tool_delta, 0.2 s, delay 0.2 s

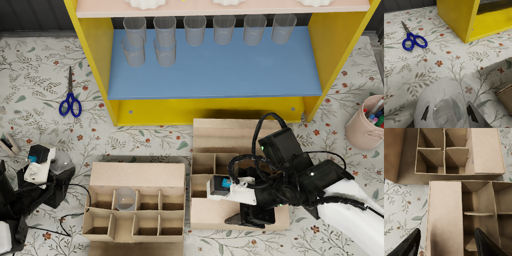R 80 765 215, -63 78 0, 1 0 100, 67. L -309 839 324, 36 48 80, 91 0 -41, 45. Camera 869, 0 89 46, 100 0 0

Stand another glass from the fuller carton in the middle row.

R489499515499500500501 L506505488499493494495
